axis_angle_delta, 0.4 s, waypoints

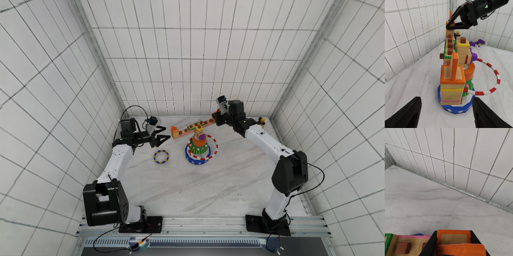R 503 -73 272, 77 43 -47, 47 -88 -4, 31. L 361 194 279, 45 -85 -27, -88 -47 0, 56. Camera -129 61 893, 65 0 -76, 0 -100 0

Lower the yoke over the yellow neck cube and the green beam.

right position: 0.0 0.0 0.0; rotation: -0.62 0.01 0.78 0.1; gripper: 0.0
left position: -0.4 -0.1 0.7; rotation: -0.01 -0.98 -0.22 1.3; gripper: 5.6
